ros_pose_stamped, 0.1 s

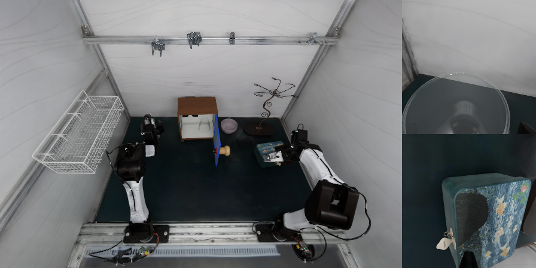R 336 -357 129, 43 7 -90, 89 15 44, 0. L 584 363 133, 96 24 -17, 25 -97 0, 92. Camera -130 65 883, 64 -1 -77, -1 -100 1
right_pose: {position: {x: 0.3359, y: -0.3572, z: 0.1285}, orientation: {x: 0.629, y: 0.745, z: 0.171, w: 0.145}}
right_gripper: {position: 0.0000}
left_pose: {position: {x: 0.5843, y: 0.3631, z: 0.1325}, orientation: {x: -0.759, y: -0.095, z: -0.639, w: 0.080}}
left_gripper: {position: 0.0922}

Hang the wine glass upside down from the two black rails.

right_pose: {position: {x: 0.3359, y: -0.3572, z: 0.1286}, orientation: {x: 0.628, y: 0.745, z: 0.171, w: 0.145}}
left_pose: {position: {x: 0.5843, y: 0.3643, z: 0.1317}, orientation: {x: -0.759, y: -0.096, z: -0.639, w: 0.081}}
left_gripper: {position: 0.0816}
